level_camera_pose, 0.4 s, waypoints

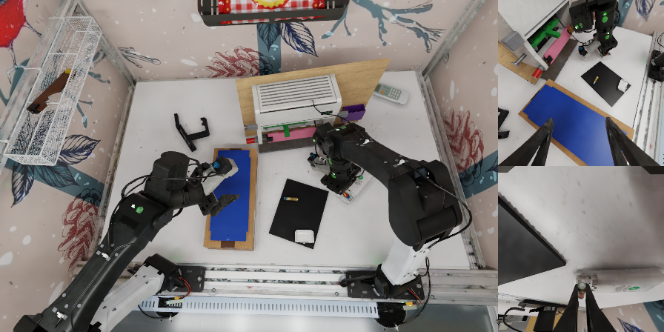R 222 821 262, 20 96 -21, 73 0 69, 10. L -104 654 227, 67 64 37, 48 0 -88, 71. Camera 853, -7 92 39, 100 8 0
R555705316520596479573500569010 L474663307567564537548500412071

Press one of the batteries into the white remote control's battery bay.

R556705315521595478572500569005 L474663307567564537548500412072
